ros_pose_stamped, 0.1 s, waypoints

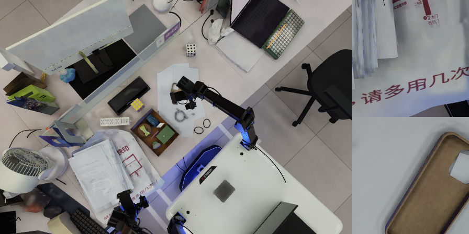R 453 -238 119, 20 6 -98, 85 -50 15, 87. L 270 352 177, 31 -15 -94, -43 -90 0, 87. Camera 307 0 1279, 9 -10 -99, -73 -69 0
right_pose: {position: {x: 0.4529, y: -0.2376, z: 0.1186}, orientation: {x: 0.859, y: 0.500, z: 0.104, w: 0.025}}
right_gripper: {position: 0.0874}
left_pose: {position: {x: 0.2698, y: 0.3518, z: 0.1768}, orientation: {x: 0.961, y: -0.215, z: 0.171, w: 0.039}}
left_gripper: {position: 0.0870}

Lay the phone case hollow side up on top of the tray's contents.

right_pose: {position: {x: 0.4596, y: -0.2537, z: 0.1252}, orientation: {x: 0.902, y: 0.417, z: 0.111, w: 0.004}}
right_gripper: {position: 0.0876}
left_pose: {position: {x: 0.2707, y: 0.3515, z: 0.1776}, orientation: {x: 0.963, y: -0.207, z: 0.170, w: 0.035}}
left_gripper: {position: 0.0878}
